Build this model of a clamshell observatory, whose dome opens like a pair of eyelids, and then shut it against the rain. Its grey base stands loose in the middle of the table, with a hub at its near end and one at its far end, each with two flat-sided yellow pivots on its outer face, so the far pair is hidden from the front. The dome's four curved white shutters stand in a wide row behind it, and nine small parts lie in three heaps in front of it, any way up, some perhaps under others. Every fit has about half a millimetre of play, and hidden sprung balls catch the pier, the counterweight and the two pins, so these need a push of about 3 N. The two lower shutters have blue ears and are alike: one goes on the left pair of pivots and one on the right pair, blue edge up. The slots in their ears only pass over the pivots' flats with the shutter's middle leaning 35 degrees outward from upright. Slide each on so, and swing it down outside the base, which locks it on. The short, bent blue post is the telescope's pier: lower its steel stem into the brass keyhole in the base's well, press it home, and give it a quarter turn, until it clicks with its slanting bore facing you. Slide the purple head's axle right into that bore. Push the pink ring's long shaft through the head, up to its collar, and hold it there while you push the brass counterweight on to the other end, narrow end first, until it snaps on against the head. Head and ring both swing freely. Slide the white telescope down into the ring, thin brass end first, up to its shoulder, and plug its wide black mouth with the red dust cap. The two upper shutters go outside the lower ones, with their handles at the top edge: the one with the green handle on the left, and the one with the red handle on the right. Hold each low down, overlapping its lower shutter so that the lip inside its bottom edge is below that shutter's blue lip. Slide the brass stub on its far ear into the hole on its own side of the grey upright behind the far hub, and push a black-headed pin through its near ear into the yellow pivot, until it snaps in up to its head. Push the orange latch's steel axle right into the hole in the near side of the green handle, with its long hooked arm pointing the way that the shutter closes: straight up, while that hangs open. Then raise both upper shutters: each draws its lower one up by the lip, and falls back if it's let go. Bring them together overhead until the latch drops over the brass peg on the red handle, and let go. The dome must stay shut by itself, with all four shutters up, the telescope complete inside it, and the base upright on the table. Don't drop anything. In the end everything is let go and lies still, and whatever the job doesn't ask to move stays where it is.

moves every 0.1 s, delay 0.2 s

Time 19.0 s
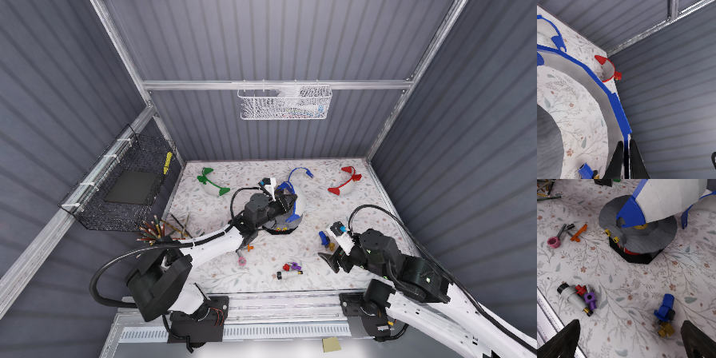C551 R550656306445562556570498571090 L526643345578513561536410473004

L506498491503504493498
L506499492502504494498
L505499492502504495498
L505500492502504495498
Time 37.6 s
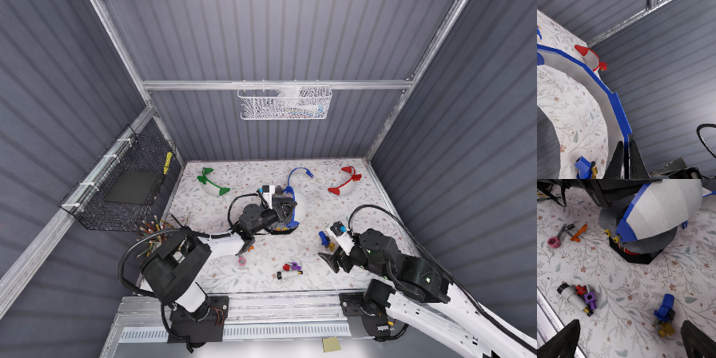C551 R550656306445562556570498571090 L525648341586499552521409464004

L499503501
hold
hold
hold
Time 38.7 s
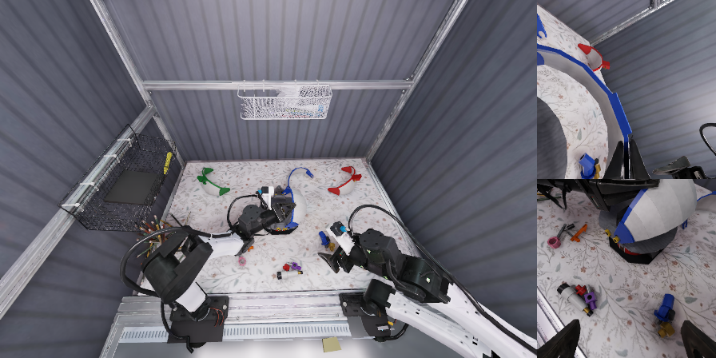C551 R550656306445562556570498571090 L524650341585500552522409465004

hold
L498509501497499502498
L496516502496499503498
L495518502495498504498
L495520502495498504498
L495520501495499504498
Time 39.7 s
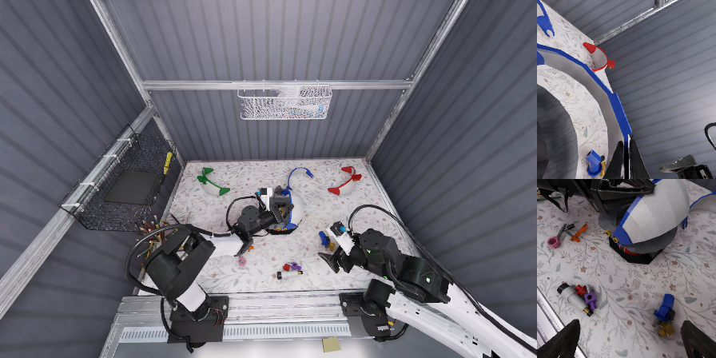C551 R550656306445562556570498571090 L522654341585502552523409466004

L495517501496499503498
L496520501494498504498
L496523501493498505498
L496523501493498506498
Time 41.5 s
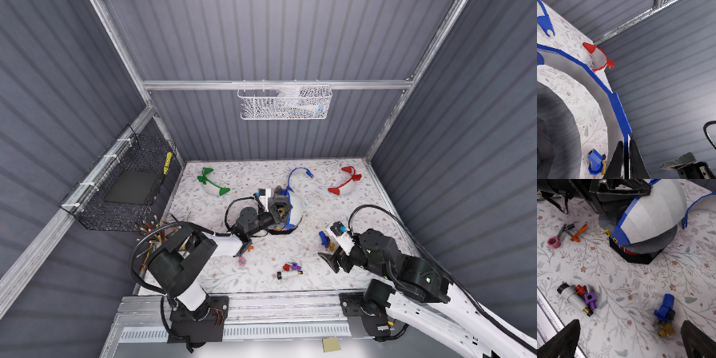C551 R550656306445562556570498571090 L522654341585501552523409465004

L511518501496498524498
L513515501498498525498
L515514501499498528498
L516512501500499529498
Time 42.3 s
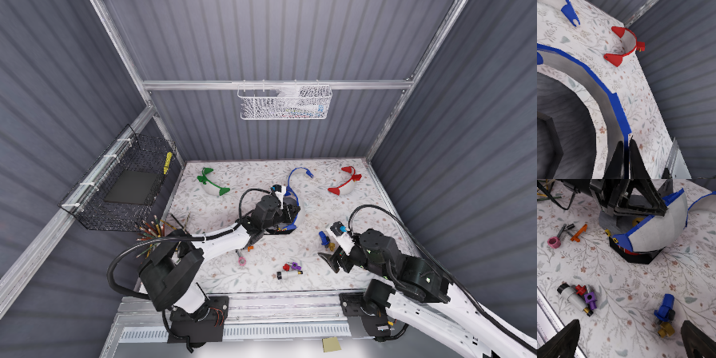C551 R550656306445562556570498571090 L530659342577537552558425467004

L509517501500499528498
L508517500500499528498
L507517500500499528498
L506518500500499528498
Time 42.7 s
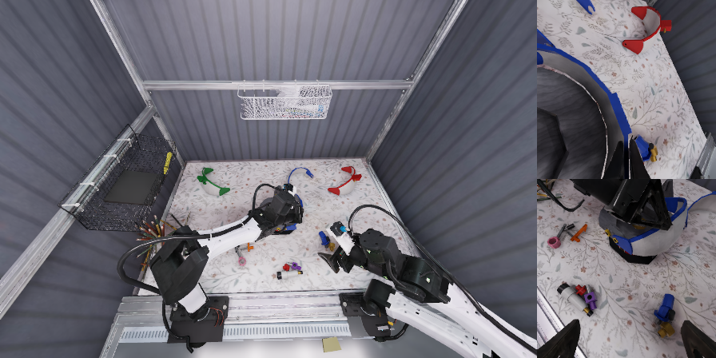C551 R550656306445562556570498571090 L535663342564557551576443468004

L504518500500499527498
L503517500500499525498
L501512500501499519498
L500510500501500517498
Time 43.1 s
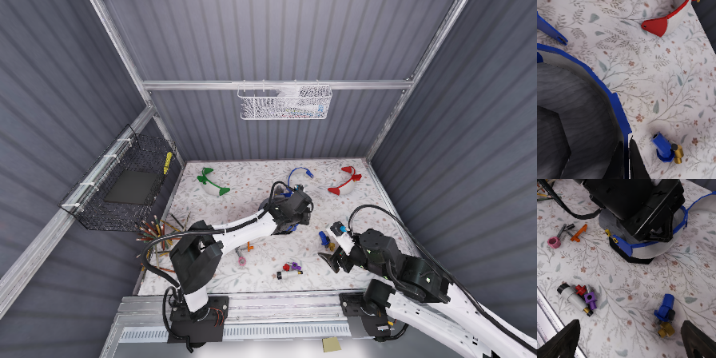C551 R550656306445562556570498571090 L537669342546573550588465468004

L500509499501500515498
L500510500500500516498
L500510500501499516498
L500509499501499515498
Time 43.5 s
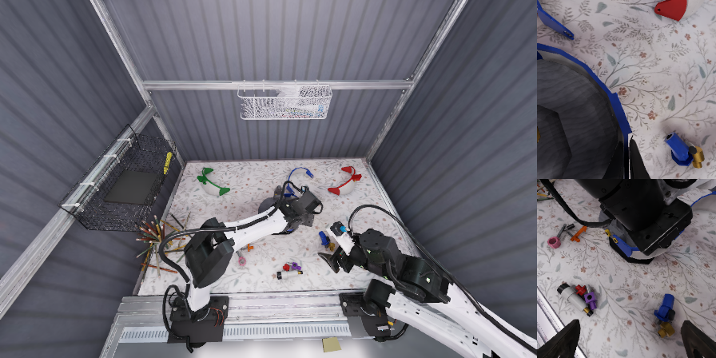C551 R550656306445562556570498571090 L538672342534580550593480468004

L500508499501500513498
L499505499501500509498
L499502499501500506498
L500501499501500504524
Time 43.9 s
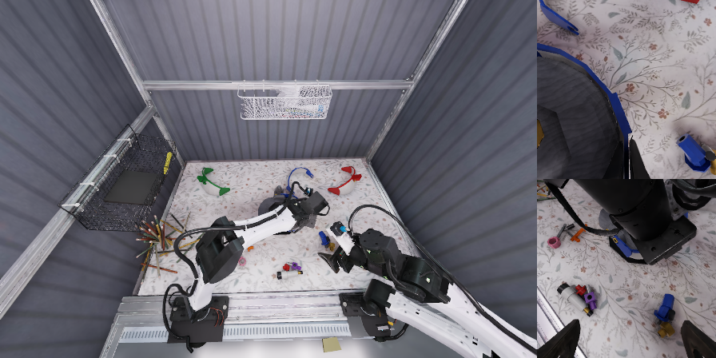C551 R550656306445562556570498571090 L538675342524583550595492468004

L500501499501500504524
L501499499501500504517
L499499499501500504500
L498499499501500504500
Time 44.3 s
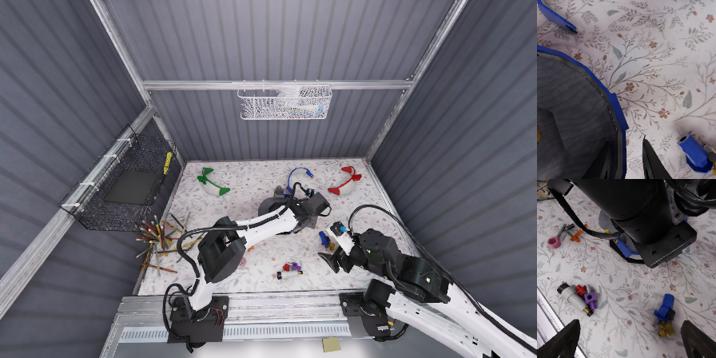C551 R550656306445562556570498571090 L539676342523584549594493468026

L498499499501500503500
L499499499501500503500
L498499499501500503500
L499499499501500503500
L498499499501500503500
L498499499501500503500
L498499499501500503500
L498499499501500503500
L498499499501500503500
L499499499501500503500
hold
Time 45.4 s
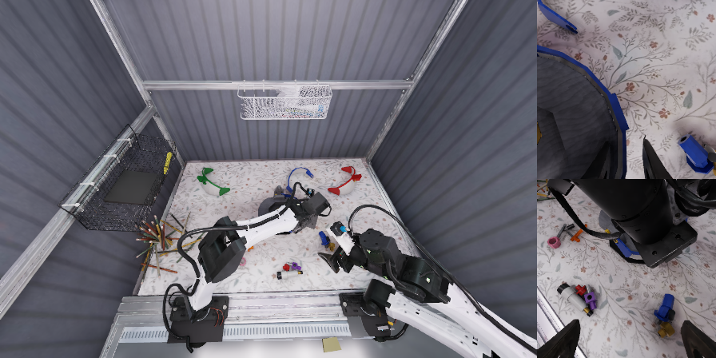C551 R550656306445562556570498571090 L539676342523584550595493468026

hold
hold
hold
hold
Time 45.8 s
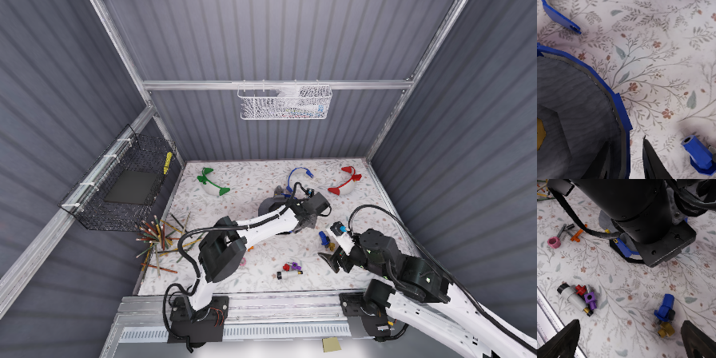C551 R550656306445562556570498571090 L538676342521584550595495469026

hold
hold
hold
hold
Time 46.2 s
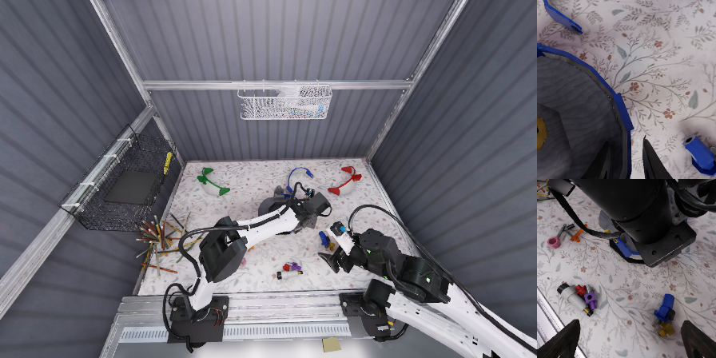C551 R550656306445562556570498571090 L538676342520584550595496469026

hold
L500490497
L498480494
L494472490
L492465488
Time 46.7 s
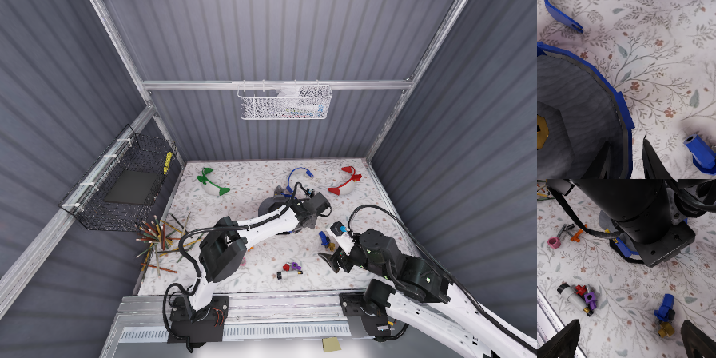C551 R550656306445562556570498571090 L538676342519584550595497469026

L481463483502503496500
L472459480504505493500
L475466484504505493500
R498502512499505501460 L476473484505507492500
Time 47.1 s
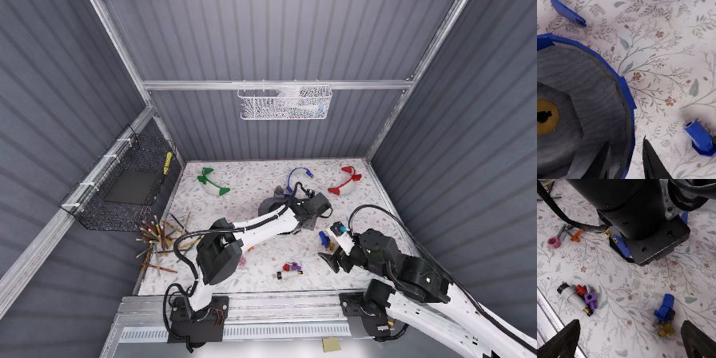C551 R550656306445562556570498571090 L536673338517586548595499467026

R496505523498510503460 L478481484505509491500
R495506530497513504460 L472488480503509492500
R494506536497516506479 L472482481504510490500
R493506538498516507488 L473478483506510488500
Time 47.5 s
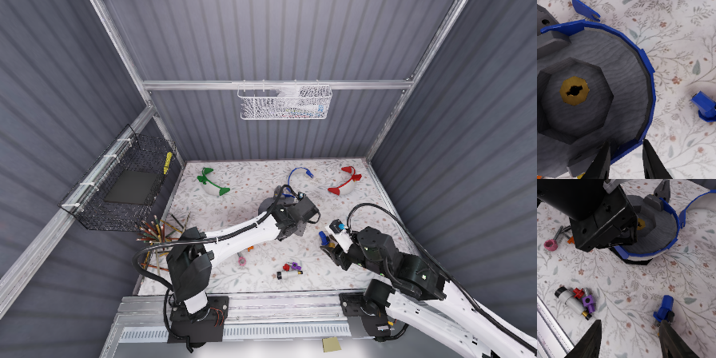C551 R550656309447562557573500568047 L524667330521584549592500461026

R493504537499516508500 L474480483506510489500
R494504540499517508500 L473482482507511489540
R495503542499518509500 L473483482507511489540
R495502542500518509500 L473485481507510490540
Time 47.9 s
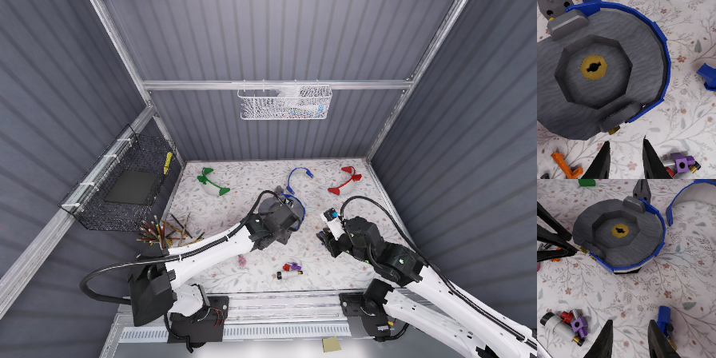C551 R547659319453563561582506557031 L512664323529582550588497453035

R495501544501518509500 L473484481507510490525
R494498546502518510500 L473485480508510491517
R495493546503518511500 L473488481507510492500
R493490549503518512500 L472489479507509492500
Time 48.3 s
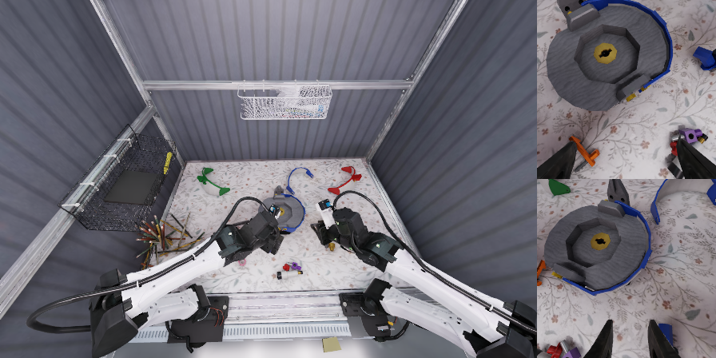C551 R545665329461565565590511543031 L500661317537577552584496446088

R492486552504518513500 L470491478507509493500
R492486552505518512500 L470494477507508495500
R493488552505518512500 L469494476507508495500
R494490552504518512500 L468496475507508496500
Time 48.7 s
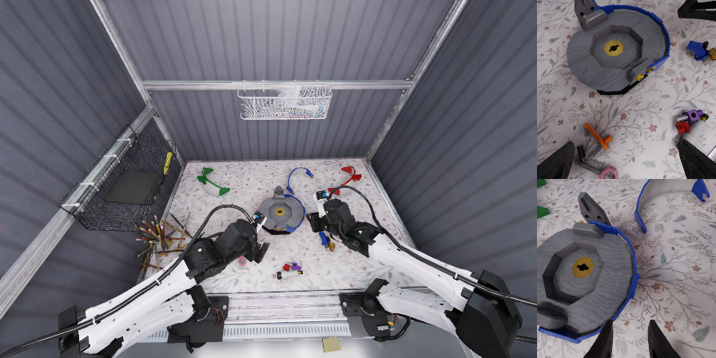C551 R543668342467565569594518528031 L489658310544570556580496441089

R495490552504518512500 L468498476506507497500
R495491553504518512500 L481501482504506498500
R495491553504518512500 L495503489501506499500
R495492552504518512500 L503507494499505499500
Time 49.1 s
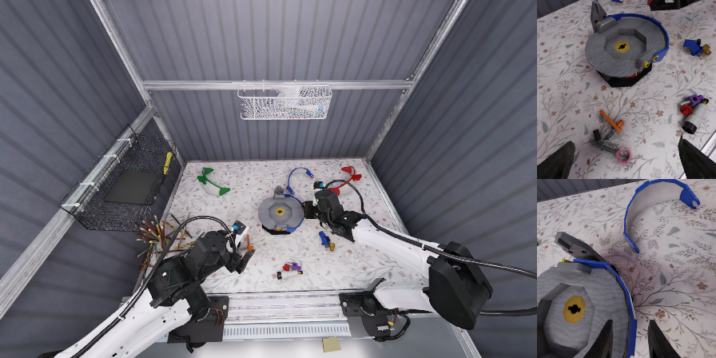C551 R541670354472563572596525515031 L479654304549563560578499438089

R496493552504518512500 L504504496499504498500
R497494552504518512500 L505502498500503497500
R498495551504517511500 L505501499500502496500
R498496552504517511500 L505500499500502496500
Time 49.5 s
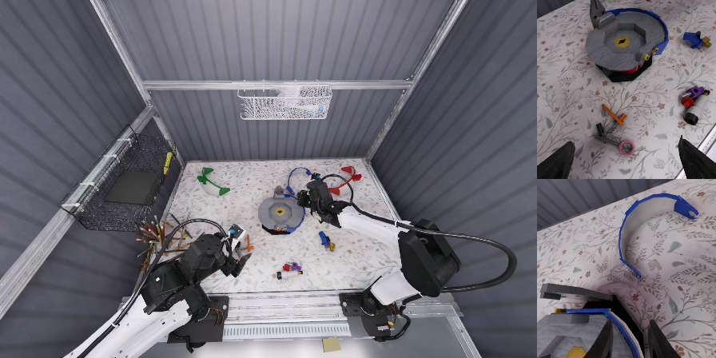C551 R537672369478561577594535499031 L476655302549564560577501436089

R498497551504517511500 L505500499500502496500
R499497548503516510500 L505500499500502496500
R502496536503513508500 L505500500501502496500
R504496530503511507500 L505500500501502496500
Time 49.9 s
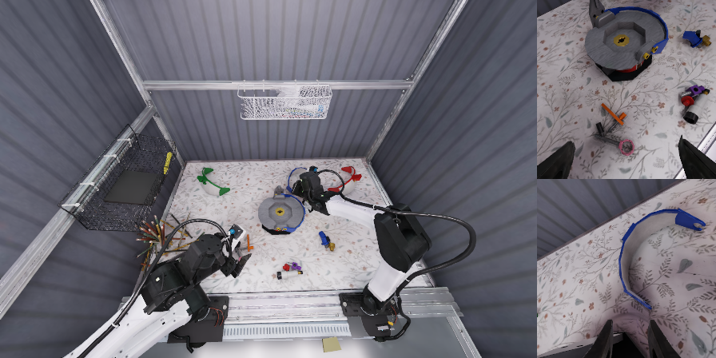C551 R534673383484558580589544486031 L476655302549564559577501436089

R504497526502510506500 L505499500501502496500
R503497527502510505500 L505496501502501496500
R503498525502509504500 L505496501502501496500
R505500520502508503500 L505496501502501496500
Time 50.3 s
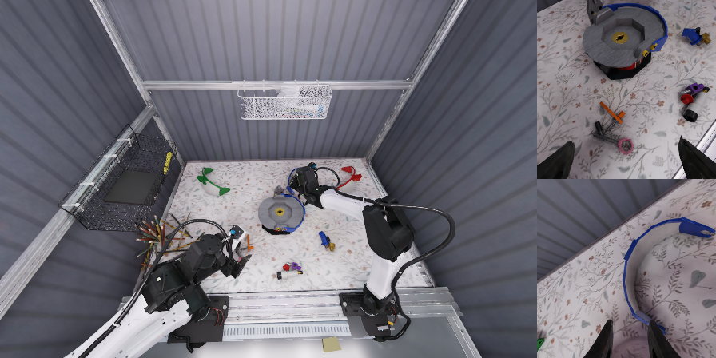C551 R533674392487556582584550479031 L476656301549565558576500435089

R506501517501507502500 L505496501502501496500
R507501516501507502500 L505496501502501495500
R506500516501506502500 L505496501502501495500
R506500515501506502500 L505496501502502496500
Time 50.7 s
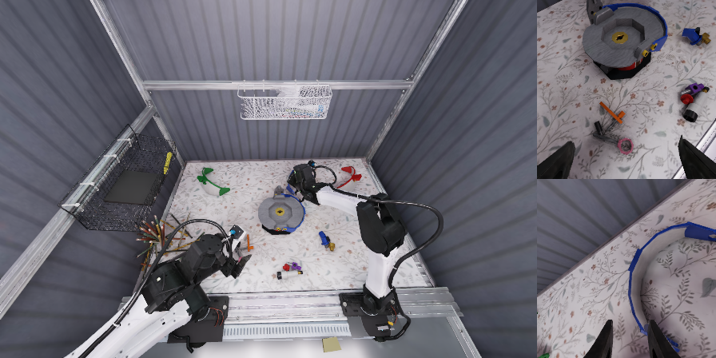C551 R532674396489555583581553475031 L476656301549565558576500435089

R506501514500506501500 L506495501502502496500
R506501511500505500500 L505495501502501495500
R507501508500504500500 L505495501502501495500
R508502506500504499500 L505495501502501496500
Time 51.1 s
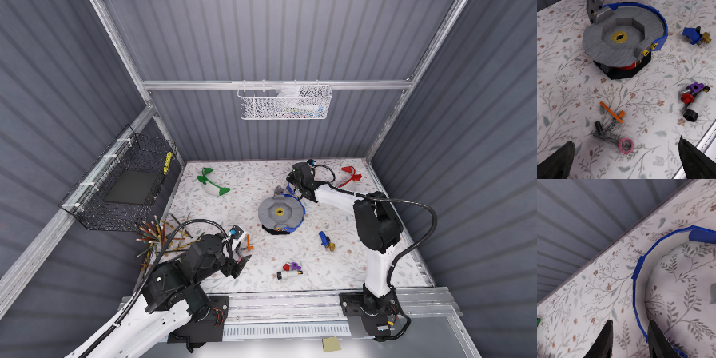C551 R531674399490554583579556474031 L476656301549565558576501435089

R508502505500504499500 L505495501502501496500
R508502505500503499500 L505495501502501495500
R508502505500503499500 L505495501502501495500
R508502505500503499500 L506495501502501495500
R507502505500503499500 L505495501502501495500
R507502505500503499500 L505495501502501495500
R507502505500503499500 L505495501502501495500
R507502505500503499500 L505495501502501496500
R507502505500503499500 L505495501502501496500
R506502505500503499500 L505495501502501496500
R505500504 L505495501502501496500
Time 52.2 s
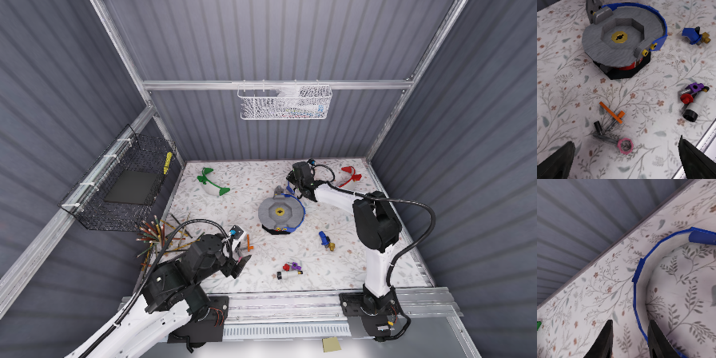C551 R531674400490554584578556473031 L476656301549565558576500435089

R502499502 L505495501502501496500
L505495501502501496500
L505495501502501496500
L504495501502501496500
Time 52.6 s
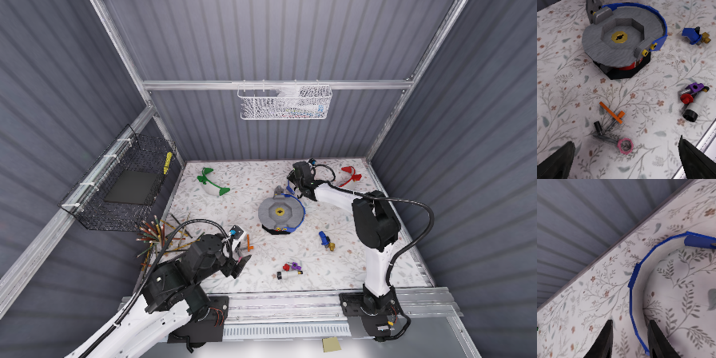C551 R533674401493554584578556471031 L476656301549565558576500435089

L503497501
L502498501
hold
hold
